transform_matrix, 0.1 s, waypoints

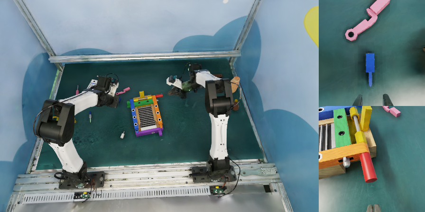R 448 -131 62, 4 82 -57, 100 -7 -2, 0. L 409 181 59, 46 -17 -87, -32 -95 1, 21. Camera -196 -40 946, 54 -3 -84, -5 -100 0
right matrix: 0.060 0.997 0.043 0.448 0.568 -0.069 0.820 -0.131 0.821 -0.025 -0.570 0.062; gripper: 0.000
left matrix: 0.825 -0.322 0.465 0.409 -0.275 -0.947 -0.167 0.181 0.494 0.010 -0.870 0.059; gripper: 0.021

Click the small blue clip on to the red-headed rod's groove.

right matrix: 0.073 0.997 0.036 0.448 0.569 -0.071 0.819 -0.131 0.819 -0.039 -0.573 0.062
left matrix: 0.818 -0.317 0.480 0.411 -0.271 -0.948 -0.164 0.181 0.507 0.004 -0.862 0.057
